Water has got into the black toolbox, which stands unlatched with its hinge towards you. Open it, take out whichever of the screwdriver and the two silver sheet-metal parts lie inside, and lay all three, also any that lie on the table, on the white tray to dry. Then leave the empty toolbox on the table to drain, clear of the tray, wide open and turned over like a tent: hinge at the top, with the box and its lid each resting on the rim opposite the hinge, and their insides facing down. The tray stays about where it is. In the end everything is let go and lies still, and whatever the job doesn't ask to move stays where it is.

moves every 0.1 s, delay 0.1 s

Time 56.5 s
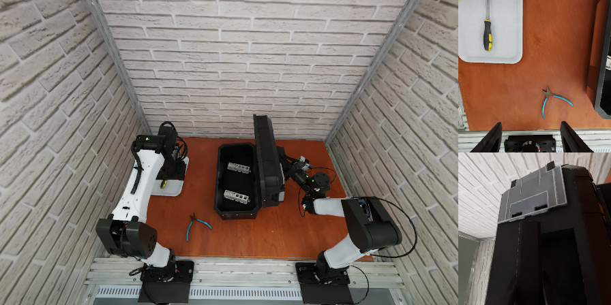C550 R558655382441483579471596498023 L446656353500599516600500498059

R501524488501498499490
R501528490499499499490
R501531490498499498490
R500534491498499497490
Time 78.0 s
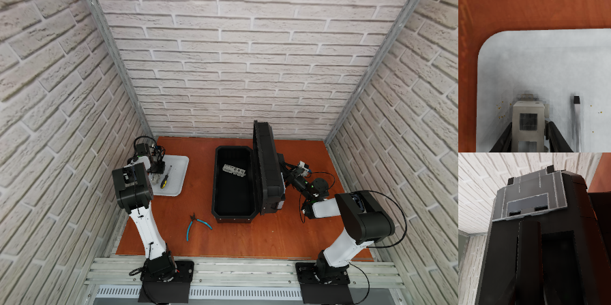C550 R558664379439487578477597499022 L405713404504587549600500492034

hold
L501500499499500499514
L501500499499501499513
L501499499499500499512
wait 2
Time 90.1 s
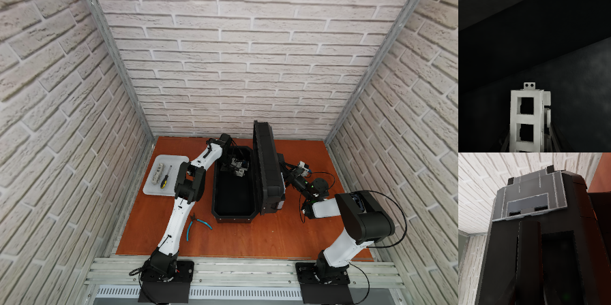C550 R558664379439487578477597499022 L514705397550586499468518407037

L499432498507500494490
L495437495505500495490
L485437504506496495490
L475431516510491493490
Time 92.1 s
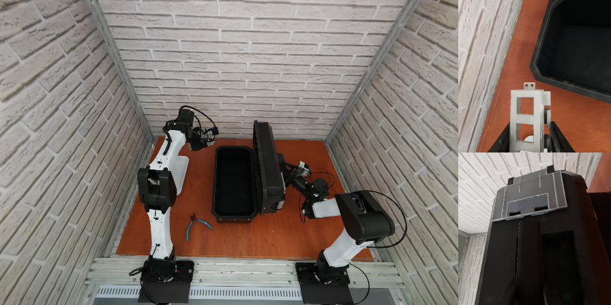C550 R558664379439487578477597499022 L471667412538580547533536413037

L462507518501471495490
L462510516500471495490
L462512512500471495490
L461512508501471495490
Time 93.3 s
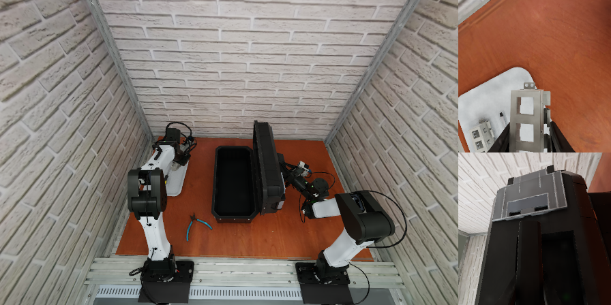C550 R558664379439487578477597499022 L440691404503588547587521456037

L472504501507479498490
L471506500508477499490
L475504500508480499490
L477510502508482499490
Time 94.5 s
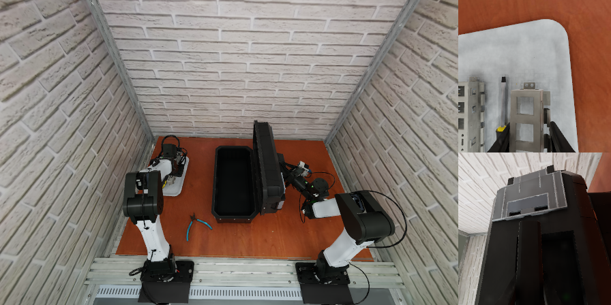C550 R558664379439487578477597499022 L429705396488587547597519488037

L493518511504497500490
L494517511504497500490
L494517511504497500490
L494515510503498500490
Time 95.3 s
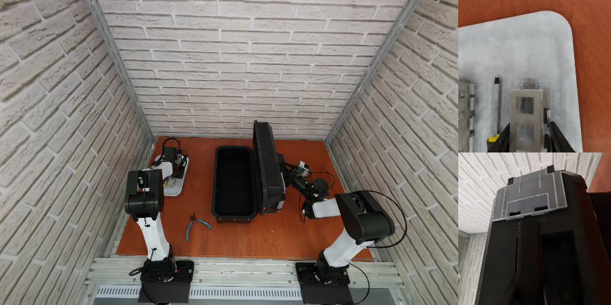C550 R558664379439487578477597499022 L428710396488587548597519489037

L494509509503498500490
L495508507502498500490
L497503505
L499500504
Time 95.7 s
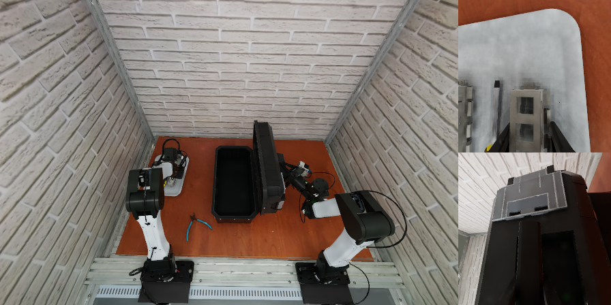C550 R558664379439487578477597499022 L427712398487587549598520490036

L500500502
hold
hold
hold
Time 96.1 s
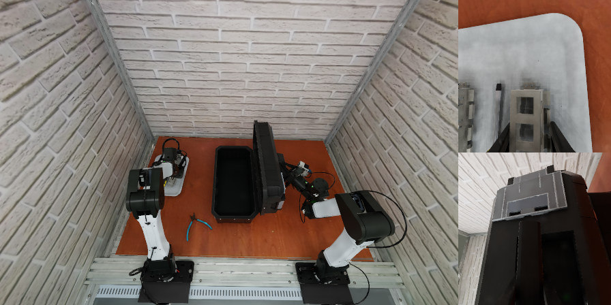C550 R558664379439487578477597499022 L427712399487586550598520491036

R500485500503500502490 L500500500500500500514
R501470499507501504490 L500500500500500500513
R502455498510501505490 L500500500500500500512
R502455499510501506490 L502501498
R502441497513500508490 L503501498
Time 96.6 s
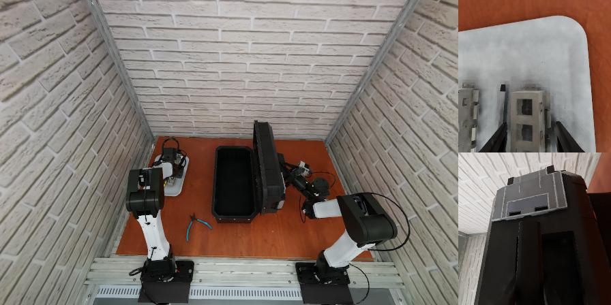C550 R559663379439488578478598497022 L426712399486585550597521493048

R503428496517500510490 L502501498
R504414495521500511490 L502501498
R503418495522500511490 L502501498
R503421494524501509490 L502501498
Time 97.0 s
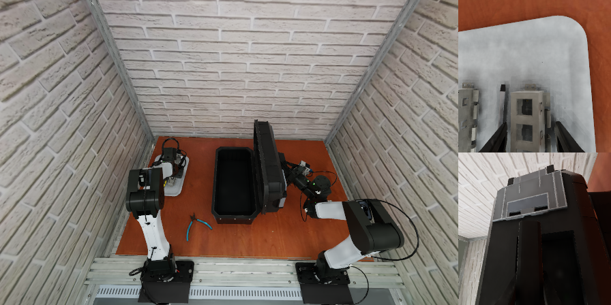C550 R559661379439491579476597493022 L426712399486585550597521493048

R503425494526501508490 L502501498
R503426494526501507490 L502501498
R503426494527501507490 L502501498
R503426493527501507490 L502501498
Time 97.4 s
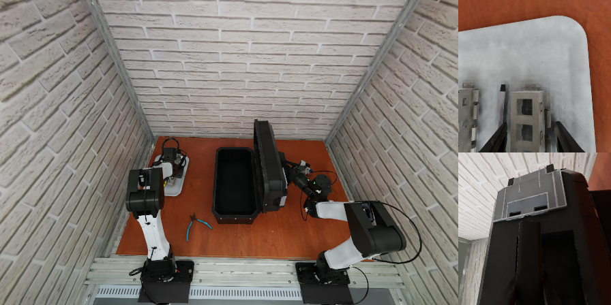C550 R559660379439491579474596491022 L426712399486585550597521493048

R503426492527501506490 L502501498
R504408490527502502490 L504486491
R507418491525504502490 L504486491
R507423491526504502490 L503486492
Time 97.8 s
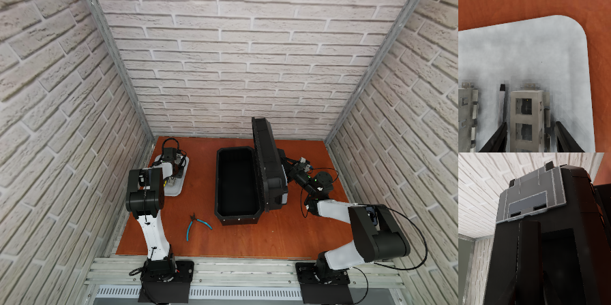C550 R558655379437489577472596491022 L426712399486585550598521492048

R507407490529503501490 L502472490
R507409492530503501490 L500472494504500502500
R506412490530503501490 L499472498505499502500
R505419488532503503490 L498479504506499502500
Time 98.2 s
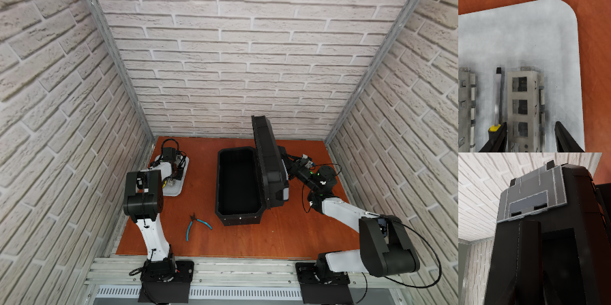C550 R558650379437495578475596487022 L427710394488589545598518491048

R505424489532502504490 L498486504505499502500
R506422490533503504490 L498487505505499502500
R507422490533503504490 L498486506506499502500
R505423490533502504490 L498487506506499502500
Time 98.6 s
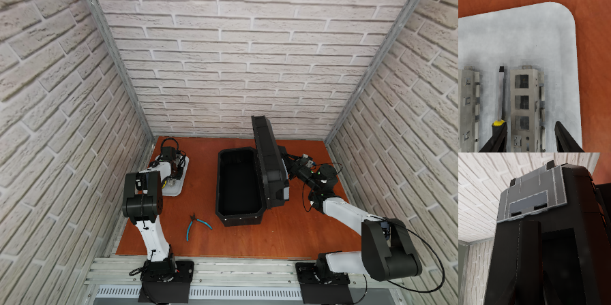C550 R558649379437496578476596485022 L427708393488588545598518491048

R505426489533502505490 L498488507505500502500
R505413488531502499490 L497471502503500501500
R505422487529502499490 L497476500
R504412487527501494490 L496459496499499501500
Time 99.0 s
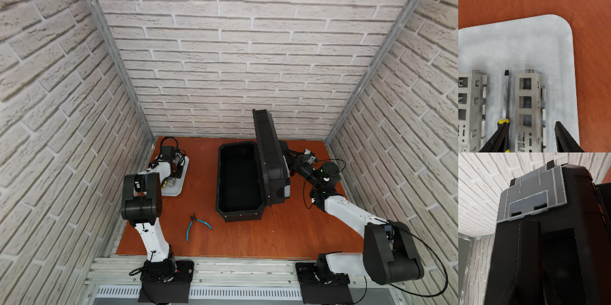C550 R558640379438491578477597493022 L428704393488587548598519492048

R503418488524501487490 L491455482495498499500
R502426492520501480490 L486454465490498497500
R501442493517501477490 L486463453487497496500
R501458496515501477490 L485474448485497495500
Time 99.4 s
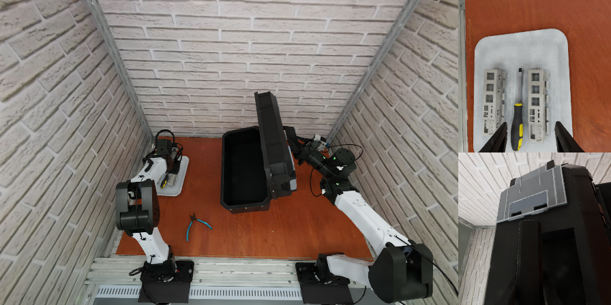C550 R558618377436489576488599505022 L426689389487587548598518493048

R500472499513501478490 L490485451484498494500
R500479502512501478490 L495487451484499493500
R500477503513500477490 L496484452485500493500
R500473504515500478490 L498481454487500493500
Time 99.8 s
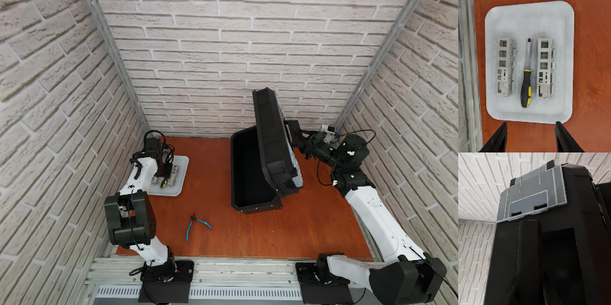C550 R559612376436500577505600505022 L422683377488592538599514496048

R500471507517500478490 L499479454488499493500
R500474511518499477490 L501480453488499493500
R500479514518499477490 L503482453488499493500
R499484516517498476490 L504482451488499492500
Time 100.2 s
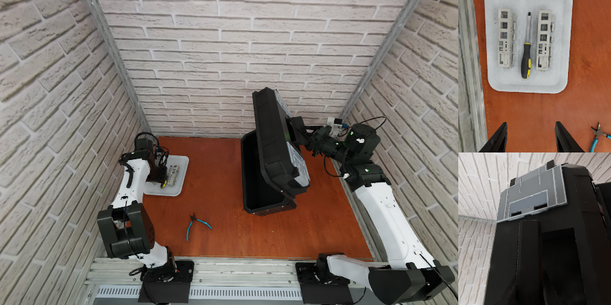C550 R560606374439513578526597505022 L421676363493596528600509497048

R498487516516498476490 L506481451488499492500
R496487516516497476490 L507481452489499492500
R497485517517497473490 L506487465491500493500
R496482518518497470490 L505493478493501495500
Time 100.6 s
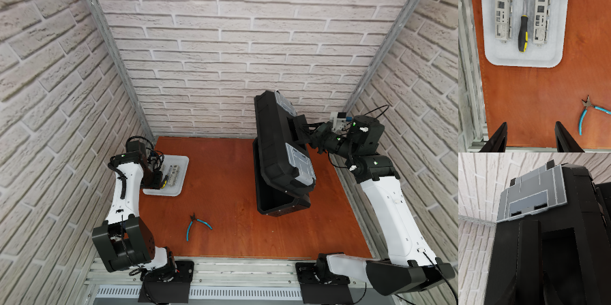C550 R563606374445525579544590502022 L421670351497598521600504499048

R495481519518496468490 L504499489495501496500
R495482520518496467490 L503500494496501496500
R495485522518496466490 L502500496497501497500
R495488523517496466490 L501499497497501497500
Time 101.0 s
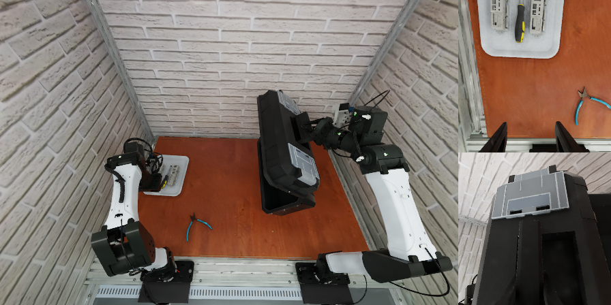C550 R564603374454537581566575503022 L422669348498598518600502499048

R495490525515496466490 L500500498498501498500
R496490527515497466490
R497490528515498466490 L500503499
R499490529515498466490 L500503500
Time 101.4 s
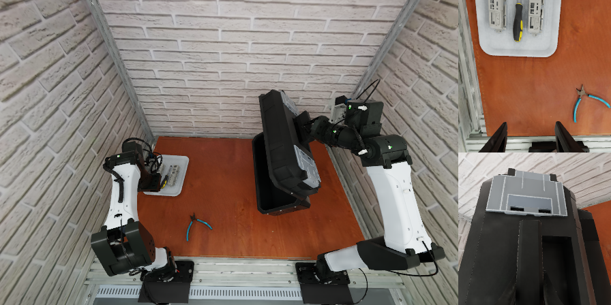C550 R565603373466548581584553503022 L422668347500598518600500498048

R499490530515499466490
R498490530514499466490
R497491531514499466490
R497492531513499466490
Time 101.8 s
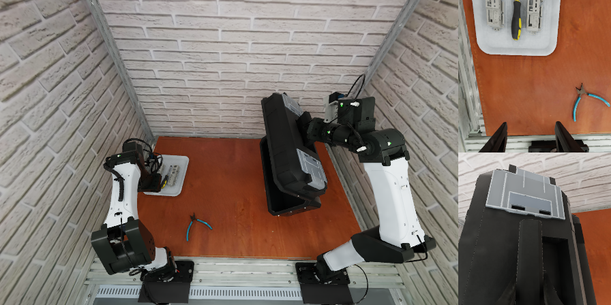C550 R567603372480554582595530503022 L422669347501599516600499498048

R497495531512499465490
R497497531511500465490
R497501531510500465490
R498504531510501465490
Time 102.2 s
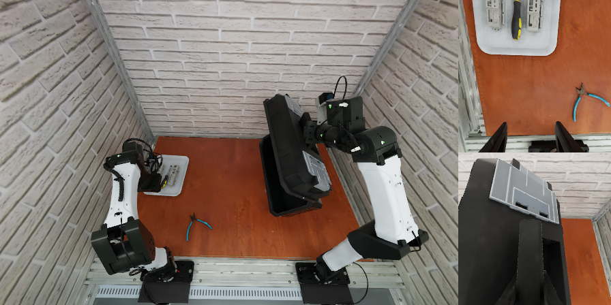C550 R568605371497557582600500504022 L422669347501599516600499498048

R501511531509502463490
R505517531508505461490
R506517526509505461490
R505513522511504461490
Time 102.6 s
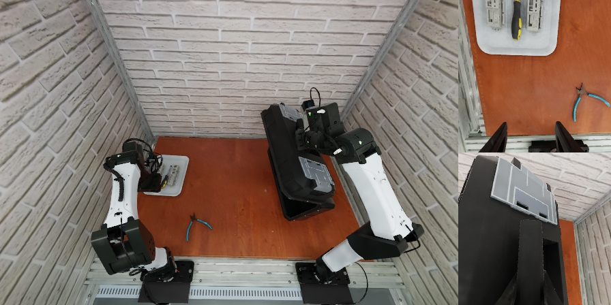C550 R567614373511559580596474506022 L422669347501599516600499498048

R505509519512503462490
R505506518512503461490
R506509517511504459490
R506516515509505457490
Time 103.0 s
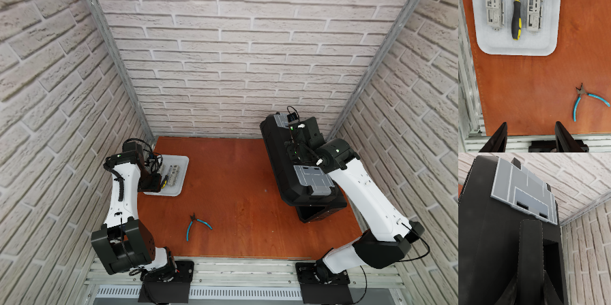C550 R565623374522554581588453508022 L422669347501599516600499498048

R498521513506504464490
R491522511503503471490
R485521509502503477490
R487520511502503479490
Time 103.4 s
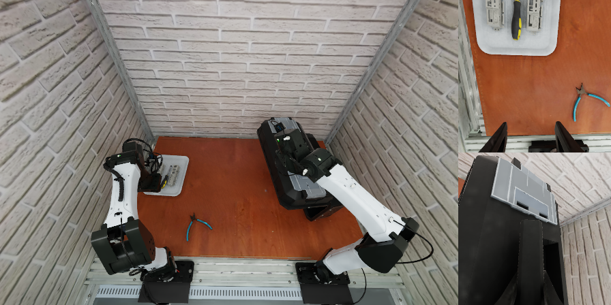C550 R561629374526549583580441509022 L422669347501599516600499498048

R488526512500504479490
R491529512499505477490
R494530511498505476490
R496527509498504475490
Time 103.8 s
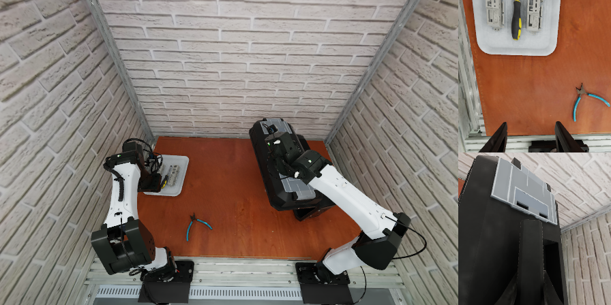C550 R553633374522549584583445510022 L422669347501599516600499498048

R500523508499504475490
R503521508499505475490
R503523509499505476490
R502524509499504477490
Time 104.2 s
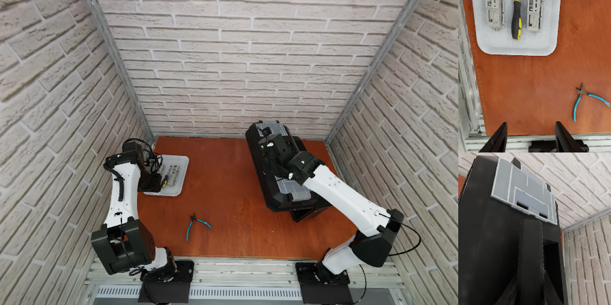C550 R550634374522550584582444511022 L422669347501599516600499498048

R501525509498504477490
R500527509498504478490
R500527510498504478490
R502526509498504479490
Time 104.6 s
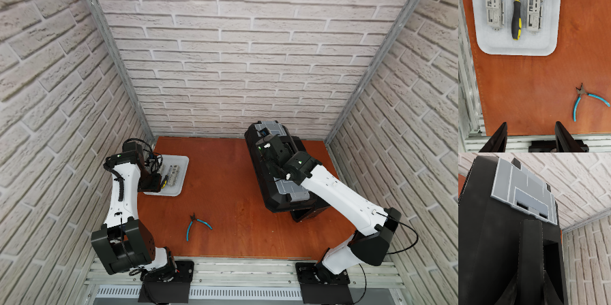C550 R549635374523549584581443511022 L422669347501599516600499498048

R504526510498504479490
R504526510498504479490
R504526509498504479490
R504526510498504479490
R505524509498504480490
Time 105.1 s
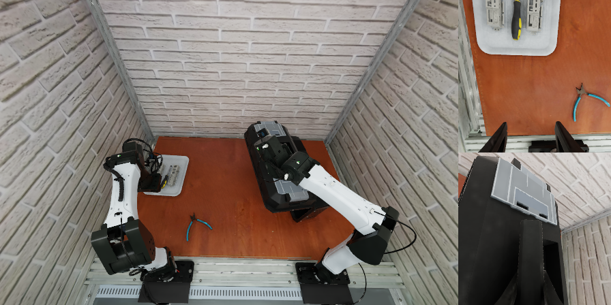C550 R548636374524548584580441511022 L422669347501599516600499498048

R507520506498504483490
R508512502499503488490
R508505499499503492490
R508501498499502495490
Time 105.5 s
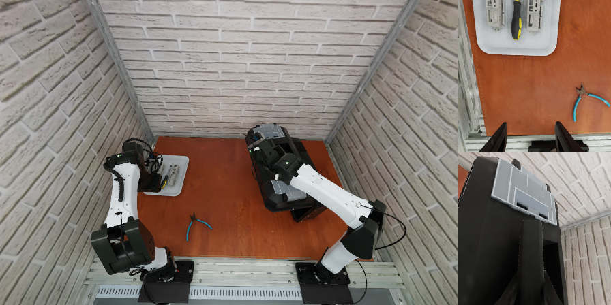C550 R548641376531546583572432511022 L422669347501599516600500498048

R507500498499502496490
R507500498499502496490
R506499497499501497490
R505499498499501497490
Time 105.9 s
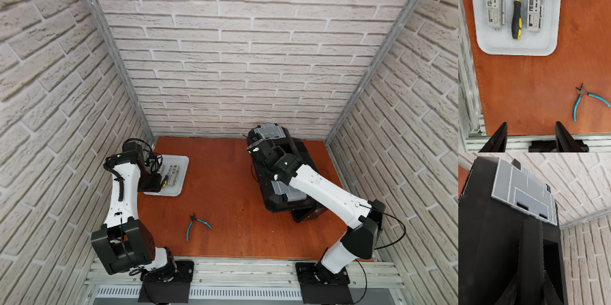C550 R548642376533545583572431509022 L422669347501599516600500498048

R503499498
R502498498
R502499499
R502498499
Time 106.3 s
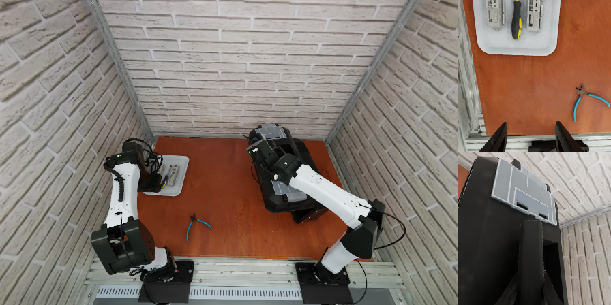C550 R549642376534545582572431509022 L422669347501599516600500498048

R501498499
R500498499
R501498499
R501498500
R501498500
R501498499
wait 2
R486503498
R471508497
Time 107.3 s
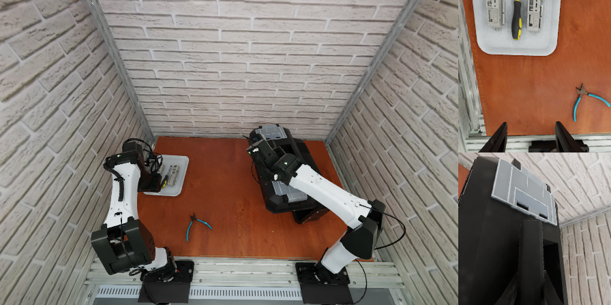C550 R549642376534546582571430509022 L422669347501599516600500498048

R465510497
R459515495501500506490
R457519494500500514490
R465517495500500516490
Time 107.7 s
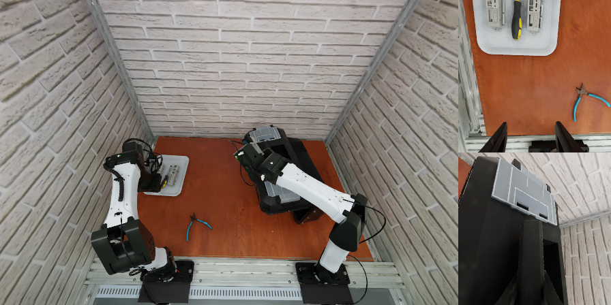C550 R541644375538543582565425509022 L422669347501599516600500498048

R464521495498499523490
R462526494496499529490
R458532495495499536490
R451539495494499543490
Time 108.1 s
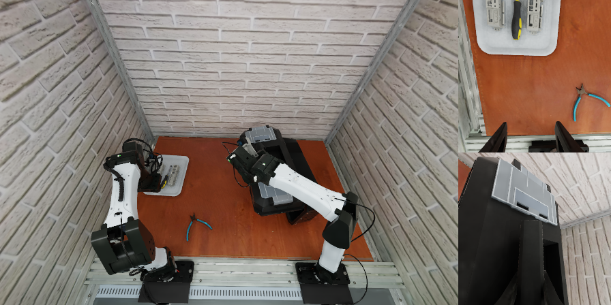C550 R537644374537542583567426508022 L422669347501599516600500498048

R447544495494499548490
R445548496493500551490
R445552497492500552490
R446551497492501553490
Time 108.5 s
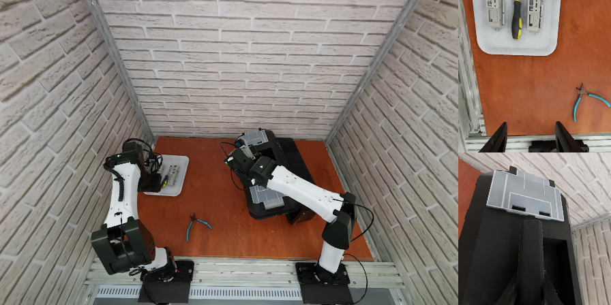C550 R529650373526550582580441510022 L422669347501599516600500498048

R445551496492501551490
R444549495493500549490
R445547495493500543490
R446547495494501538490
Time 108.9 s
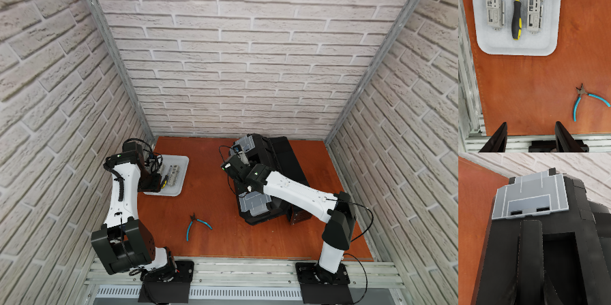C550 R520660371513557581592462512022 L422669347501599516600500498048

R455536497494501531490
R457538498495501529490
R457539498494501529490
R454544497494501530490
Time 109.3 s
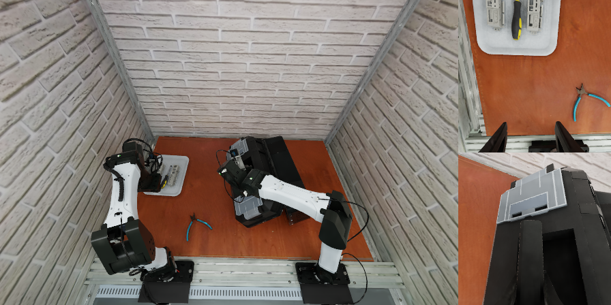C550 R515666371509558581594469512022 L422669347501599516600500498048

R456542498493501531490
R454541497492501531490
R452539496491501532490
R450538497491501532490
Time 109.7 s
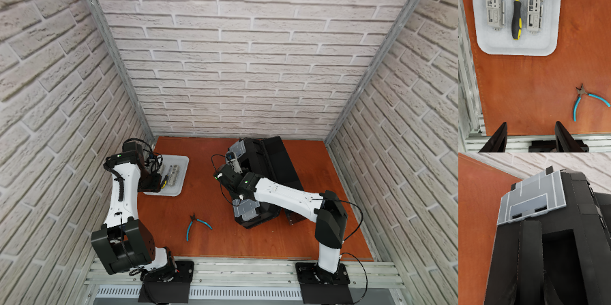C550 R512669370511555583593464512022 L422669347501599516600500498048

R452535497491501533490
R453531497490501534490
R453528497490502535490
R451527497490502534490
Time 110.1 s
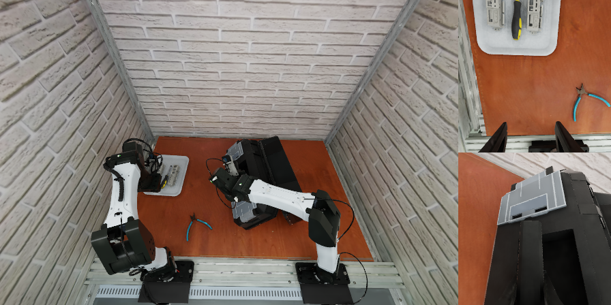C550 R510672370513554583591460512022 L422669347501599516600500498048

R450525496490501534490
R453524495490501534490
R455523494491501535490
R457522493491500536490
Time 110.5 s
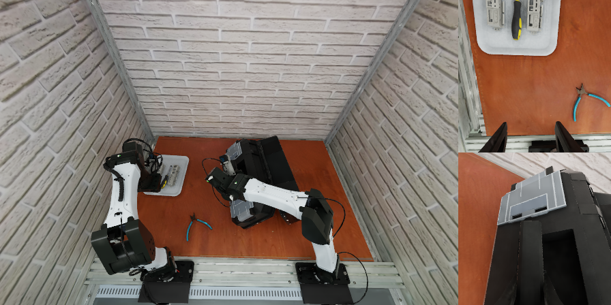C550 R508673371516554583590458510022 L422669347501599516600500498048

R458522493491500536490
R458521493491500536490
R458521493491500536490
R458521493491500536490
R459520494491500535490
R461520494491501535490
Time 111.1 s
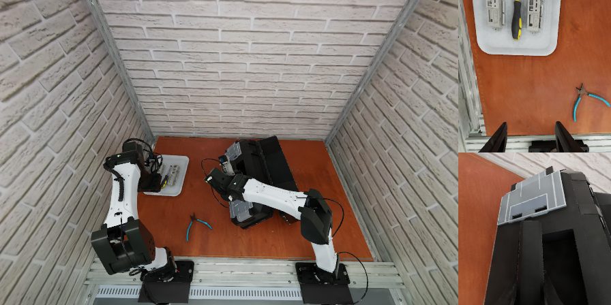C550 R508674371516554583590458510022 L422669347501599516600500498048

R464518496491501534490
R468517497491501532490
R473516498491501529490
R479515497491501524490
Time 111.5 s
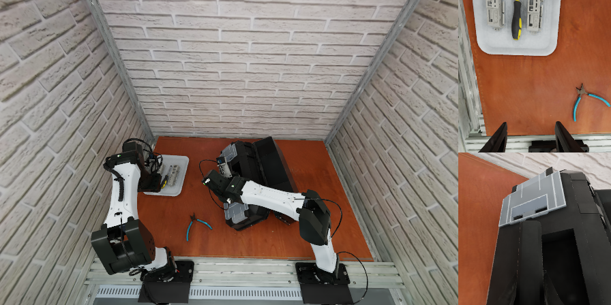C550 R501675370508555583594469512023 L422669347501599516600500498048

R487514498491502519490
R494513498492501512490
R502510497493501505490
R502509497493501505490
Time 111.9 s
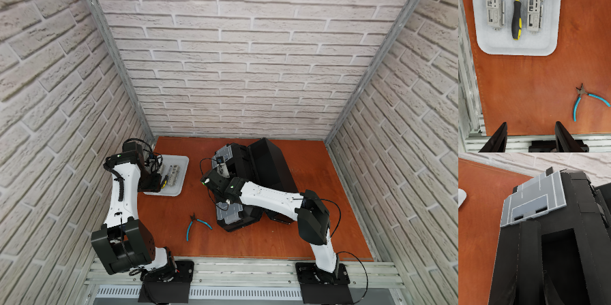C550 R496676370500557582598483512023 L422669347501599516600500498048

R502508497493501505490
R502507497494501504490
R503505497495501502490
R503504496496501501490
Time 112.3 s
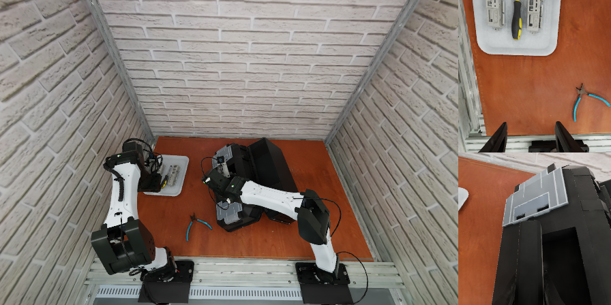C550 R496677370498559580598487513024 L422669347501599516600500498048

R503504496496501501490
R503504496497501501490
R504503496497501500490
R504503497
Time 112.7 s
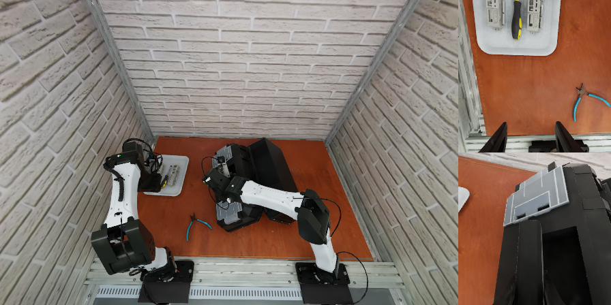C550 R496678370497560580598488513025 L422669347501599516600500498048

R504502497
R504500497
R504499498
R503498499
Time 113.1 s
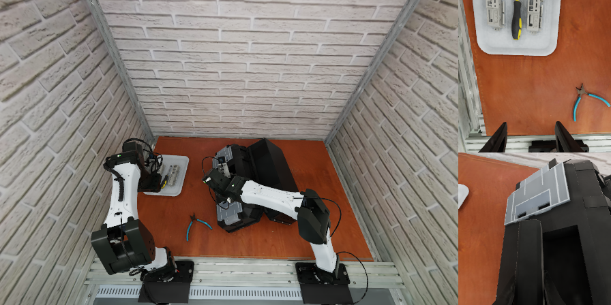C550 R496679369497562578599489513025 L422669347501599516600500498048

R502497500
R501497500
R501497500
R501497500
R501497500
R501497500
R501497500
R501497500
R501497500501500499530
R501497500501500499530
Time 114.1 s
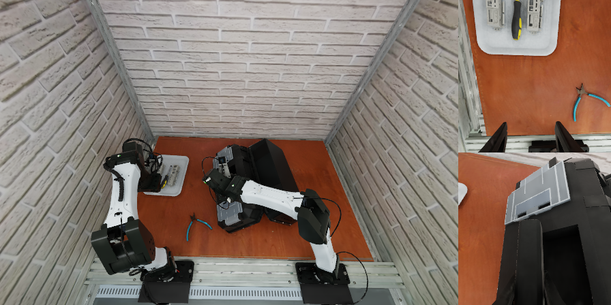C550 R496679369497563578599490512027 L422669347501599516600500498048

R501497500501499497525
R500495501503495492500
R500494501504493491500
R499494502504493491500
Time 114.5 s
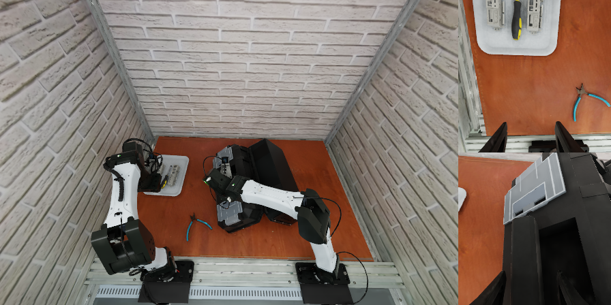C550 R497680369497565576600497506054 L422669347501599516600500498048

R500494502504494491500
R496483487503494492500
R492472472503495493500
R487458457502496491500
